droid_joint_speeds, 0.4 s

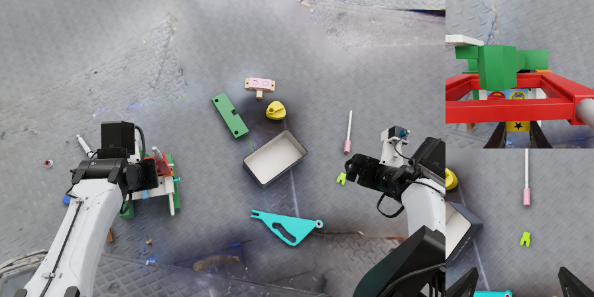R joints -55 107 66 -28 -19 -19, 276 -468 146, 46 -9 -89, -51 -84 -18, 88. L joints -14 112 80 -43 0 -7, 414 64 164, 27 -6 -96, -13 -99 3, 25. Camera 165 -64 875, 34 -10 -93, -29 -96 0

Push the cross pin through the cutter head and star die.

[-0.23, 0.22, 0.17, 0.05, -0.03, -0.20, 0.06, 0.00, 0.00, 0.00, 0.00, 0.00, 0.00, 1.00]
